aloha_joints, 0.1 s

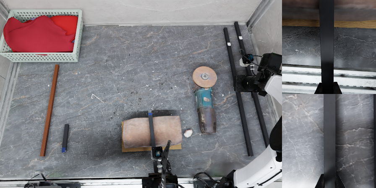R joints -21 114 69 -24 -9 -19, 418 -442 16, 41 0 -91, -2 -100 -1, 14. L joints -90 115 91 -70 -19 -96, 52 -67 91, 33 3 -94, 7 -100 -1, 14. Camera 71 -14 781, 37 -1 -93, -2 -100 0
[-1.571, 2.002, 1.585, -1.216, -0.338, -1.668, 0.15, -0.372, 1.986, 1.213, -0.410, -0.158, -0.331, 0.15]

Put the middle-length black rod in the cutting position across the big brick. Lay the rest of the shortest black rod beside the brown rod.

[-1.571, 2.002, 1.585, -1.215, -0.338, -1.667, 0.00, -0.371, 1.958, 1.242, -0.438, -0.158, -0.329, 0.00]
